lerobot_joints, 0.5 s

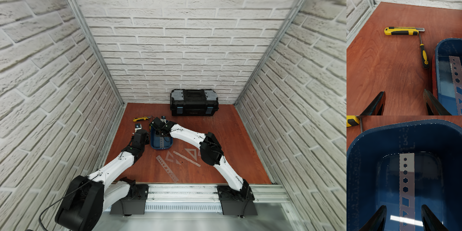R joints 55 142 125 -46 15 48, 374 149 64, 45 20 -87, 9 -98 -18, 47. L joints -16 67 27 -1 -25 -17, 321 287 108, 76 22 -61, 24 -97 -4, 55. Camera -48 65 799, 63 0 -78, 0 -100 1
{"right_j1.pos": 54.8, "right_j2.pos": 141.7, "right_j3.pos": 124.7, "right_j4.pos": -46.2, "right_j5.pos": 15.3, "right_j6.pos": 48.3, "right_grip.pos": 53, "left_j1.pos": -15.6, "left_j2.pos": 67.4, "left_j3.pos": 26.8, "left_j4.pos": -0.8, "left_j5.pos": -24.7, "left_j6.pos": -17.5, "left_grip.pos": 62}

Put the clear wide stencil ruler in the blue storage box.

{"right_j1.pos": 49.0, "right_j2.pos": 128.4, "right_j3.pos": 115.1, "right_j4.pos": -50.3, "right_j5.pos": 14.4, "right_j6.pos": 49.7, "right_grip.pos": 53, "left_j1.pos": -31.8, "left_j2.pos": 66.4, "left_j3.pos": 36.9, "left_j4.pos": -30.7, "left_j5.pos": -33.8, "left_j6.pos": -46.6, "left_grip.pos": 61}
